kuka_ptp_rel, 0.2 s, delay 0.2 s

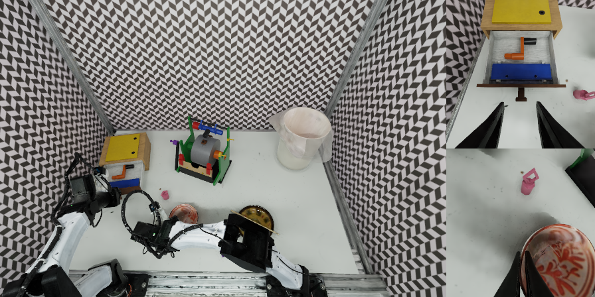R joints 77 126 93 -38 33 37, 197 147 51, 59 14 -80, 49 -85 21, 7. L joints 17 62 37 -25 5 6, 292 381 117, 64 11 -77, 17 -99 0, 50. Camera -103 -68 887, 63 2 -78, 1 -100 -1

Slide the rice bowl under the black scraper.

R: PTP_REL {A1 -1.80, A2 -0.66, A3 2.25, A4 -1.89, A5 -0.83, A6 -2.20}
R: GRIP(0.0)
L: GRIP(50.4)
